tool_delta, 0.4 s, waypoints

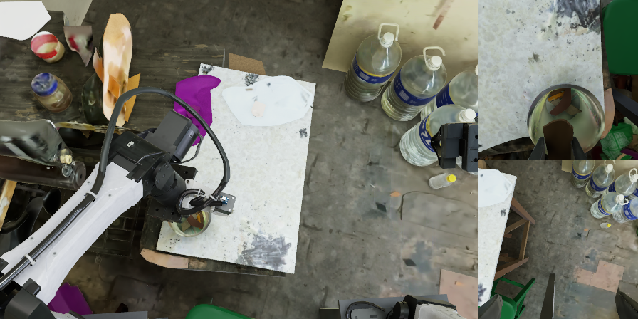R 345 585 241, -1 88 48, 100 -1 4, 92. L -106 774 186, 23 97 -8, -25 -2 -97, 19. Camera 915, -1 94 34, 100 1 0

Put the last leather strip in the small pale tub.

R500500500 L494508537497506504497
